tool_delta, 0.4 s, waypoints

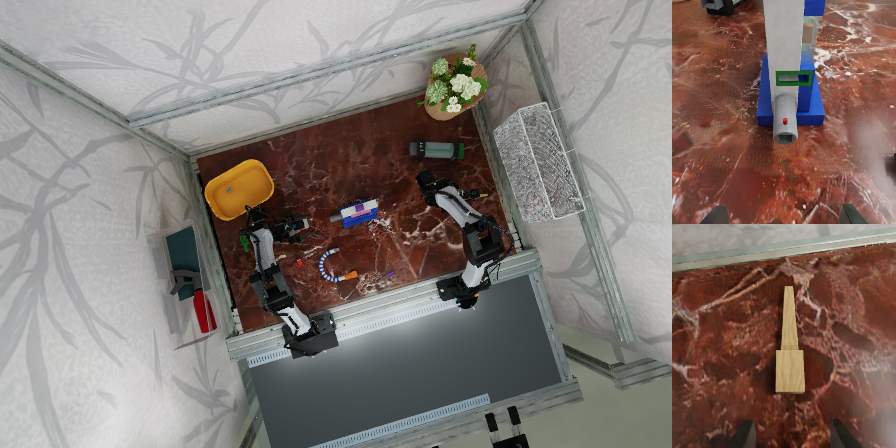R 468 1337 167, 74 67 9, 12 1 -99, 41. L -98 1303 63, 89 38 25, 28 -1 -96, 58. Camera 1378, 0 100 5, 100 0 0

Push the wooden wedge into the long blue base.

R502499542501501499501 L500500500500500500501
